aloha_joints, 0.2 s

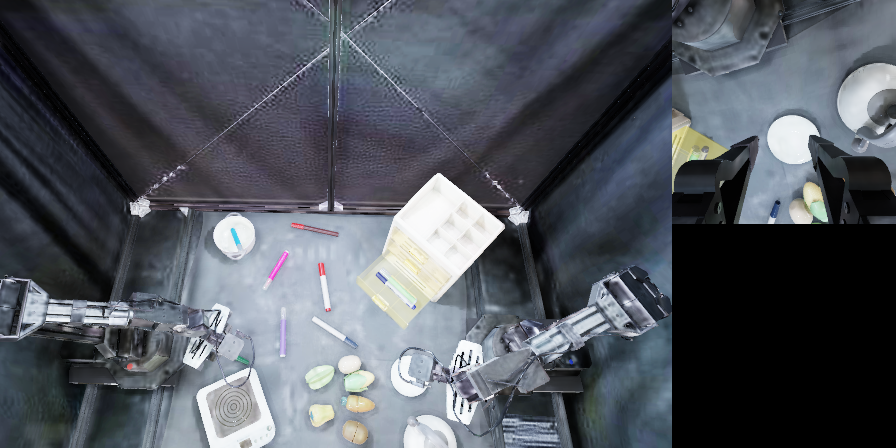R joints 26 -23 32 -3 89 43, -82 -284 193, 11 -10 -99, -95 26 -13, 41. L joints 9 -25 66 -13 36 41, 4 269 48, -10 -25 -96, 92 -39 0, 41. Camera -171 4 1134, 44 -2 -90, 2 -100 3
[0.154, -0.440, 1.152, -0.228, 0.629, 0.710, 0.66, 0.460, -0.402, 0.554, -0.056, 1.550, 0.753, 0.67]

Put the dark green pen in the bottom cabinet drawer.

[0.105, -0.392, 1.219, -0.245, 0.508, 0.701, 0.67, 0.460, -0.402, 0.554, -0.056, 1.550, 0.753, 0.68]
